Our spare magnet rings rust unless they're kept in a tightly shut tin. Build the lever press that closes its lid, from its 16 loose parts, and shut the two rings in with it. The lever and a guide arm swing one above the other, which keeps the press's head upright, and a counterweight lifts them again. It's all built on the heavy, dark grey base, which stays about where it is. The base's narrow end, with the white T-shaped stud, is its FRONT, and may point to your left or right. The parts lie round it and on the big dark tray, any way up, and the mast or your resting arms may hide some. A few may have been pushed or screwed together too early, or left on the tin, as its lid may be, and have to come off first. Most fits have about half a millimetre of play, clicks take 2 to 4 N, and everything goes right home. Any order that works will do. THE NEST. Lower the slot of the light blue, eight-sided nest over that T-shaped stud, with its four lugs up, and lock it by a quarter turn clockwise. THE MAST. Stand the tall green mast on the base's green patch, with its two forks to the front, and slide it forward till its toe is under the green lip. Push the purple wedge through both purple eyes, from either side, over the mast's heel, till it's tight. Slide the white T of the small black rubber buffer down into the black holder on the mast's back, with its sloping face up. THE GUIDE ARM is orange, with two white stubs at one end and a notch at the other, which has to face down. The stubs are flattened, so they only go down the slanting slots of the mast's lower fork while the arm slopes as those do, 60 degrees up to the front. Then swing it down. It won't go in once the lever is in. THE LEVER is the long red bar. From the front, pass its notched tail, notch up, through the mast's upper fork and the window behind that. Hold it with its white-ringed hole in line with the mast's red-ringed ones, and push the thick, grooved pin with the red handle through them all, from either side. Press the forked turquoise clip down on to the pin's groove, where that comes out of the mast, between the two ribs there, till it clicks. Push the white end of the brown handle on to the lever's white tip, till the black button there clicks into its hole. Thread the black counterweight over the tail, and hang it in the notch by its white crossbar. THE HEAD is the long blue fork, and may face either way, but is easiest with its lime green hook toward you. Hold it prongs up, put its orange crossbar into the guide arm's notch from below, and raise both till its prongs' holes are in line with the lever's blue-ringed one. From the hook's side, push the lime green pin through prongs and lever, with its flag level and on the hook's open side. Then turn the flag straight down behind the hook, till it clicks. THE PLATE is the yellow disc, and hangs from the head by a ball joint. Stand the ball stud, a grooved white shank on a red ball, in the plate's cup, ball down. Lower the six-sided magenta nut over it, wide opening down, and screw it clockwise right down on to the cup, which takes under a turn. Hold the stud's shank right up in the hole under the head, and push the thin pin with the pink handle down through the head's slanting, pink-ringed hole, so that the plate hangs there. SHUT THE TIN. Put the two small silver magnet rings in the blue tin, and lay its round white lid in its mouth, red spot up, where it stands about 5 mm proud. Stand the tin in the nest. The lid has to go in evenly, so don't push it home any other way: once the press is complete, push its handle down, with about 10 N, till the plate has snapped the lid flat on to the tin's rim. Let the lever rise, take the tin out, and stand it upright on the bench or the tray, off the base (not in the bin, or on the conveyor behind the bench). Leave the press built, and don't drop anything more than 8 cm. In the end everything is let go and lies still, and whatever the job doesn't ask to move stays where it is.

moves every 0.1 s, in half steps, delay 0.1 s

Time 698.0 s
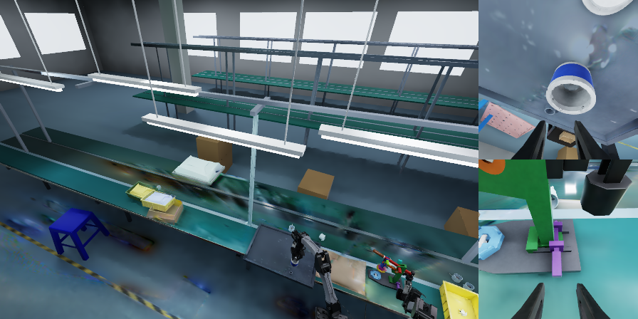C532 R795920464537554576590499457037 L610913523483598486599516497032

R489518494494494505500 L491452486524438501500
R491516496495494504500 L491452486523438499500
R492514497495494504500 L491452486523438499500
R494512498496496502500 L491452486523438499500
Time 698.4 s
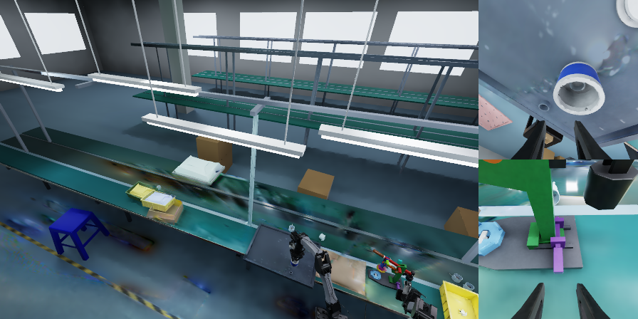C532 R794921464535555575591499458037 L608913521485598486596518524032

R496510499 L490452483523438499500
R498508499 L491452486524438501500
R498504499 L491452486524438501500
L490452487522438501500
